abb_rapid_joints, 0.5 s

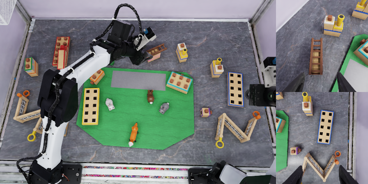R joints -28 75 73 -67 -11 -27, 269 -409 197, 41 0 -91, 0 -100 0, 61. L joints -28 133 108 -22 26 25, 500 -38 91, 34 -68 -65, -89 -46 1, 56. Camera -1 -28 863, 38 3 -93, 3 -100 -2
T_ROB_R: MoveAbsJ [-28.1,75.1,73.4,-66.9,-10.9,-26.9], vmax, fine, tool0;
T_ROB_R: g_MoveTo 61.3;
T_ROB_L: MoveAbsJ [-27.9,133.2,108.3,-21.9,26.1,25.5], vmax, fine, tool0;
T_ROB_L: g_MoveTo 56.3;

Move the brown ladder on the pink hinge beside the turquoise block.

T_ROB_R: g_MoveTo 62.7;
T_ROB_L: MoveAbsJ [-26.6,136.7,110.1,-20.1,27.1,26.0], vmax, fine, tool0;
T_ROB_L: g_MoveTo 57.3;
